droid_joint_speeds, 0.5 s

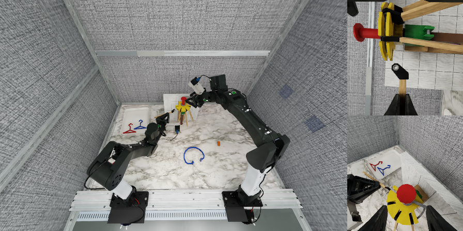R joints 22 110 117 -41 -30 -18, 458 -27 336, 48 72 -50, 83 -56 0, 54. L joints -27 96 39 59 -4 88, 427 104 223, 92 -39 4, 2 -6 -100, 9. Camera -57 67 796, 64 0 -77, 0 -100 0

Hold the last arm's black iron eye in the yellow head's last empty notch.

[0.00, 0.00, 0.00, 0.00, 0.00, 0.00, 0.40, 0.00, 0.00, 0.00, -0.01, 0.00, 0.00, 1.00]
